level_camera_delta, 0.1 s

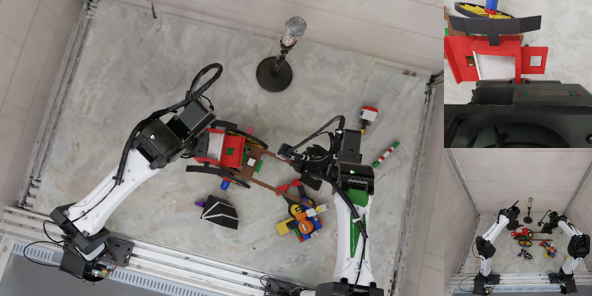R 198 984 88, -45 87 21, -42 0 -91, 10. L -64 908 136, 21 97 13, -97 19 14, 6. Camera 1139, 0 99 13, 100 0 0

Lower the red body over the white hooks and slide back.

R500500500500500500490 L550509502508529488494
